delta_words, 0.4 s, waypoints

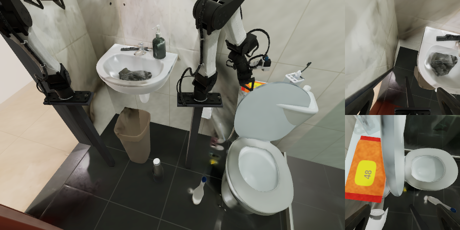R 388 572 677, 57 81 -16, -19 -6 -98, 94. L -536 291 865, 1 89 45, 100 0 -2, 94. Camera 600, 0 77 63, 100 0 0

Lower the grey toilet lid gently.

R right 54 down 43 away 8 tipright 4
